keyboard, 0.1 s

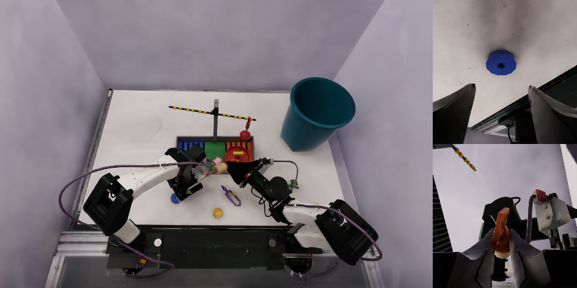R 67 783 358, -71 -6 70, -30 93 -22, 15. L -133 923 300, 0 100 -1, 58 -1 -81, 66. Camera 987, 2 87 49, 100 -2 0

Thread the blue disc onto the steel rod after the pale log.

R> x15
